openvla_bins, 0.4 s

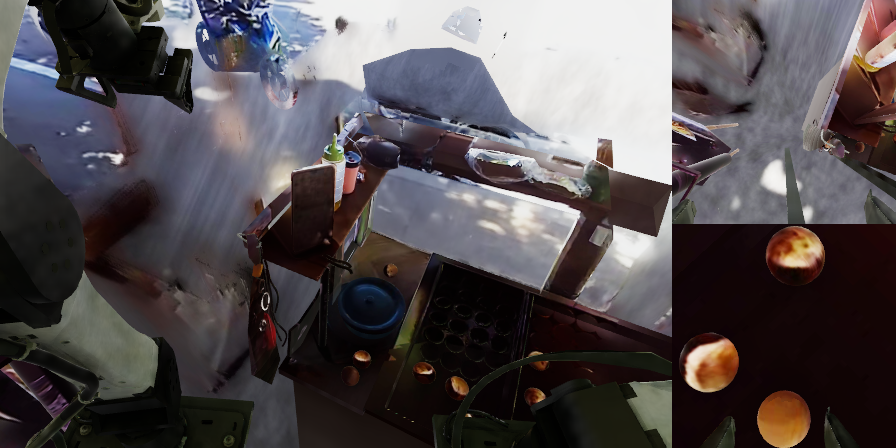R 427 397 721, -21 31 93, 94 -21 28, 48. L -230 -151 508, 3 32 95, 99 8 -6, 92. Camera 548, 3 -73 -69

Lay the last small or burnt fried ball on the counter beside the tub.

127 140 139 128 128 128 134 128 128 128 128 128 128 255
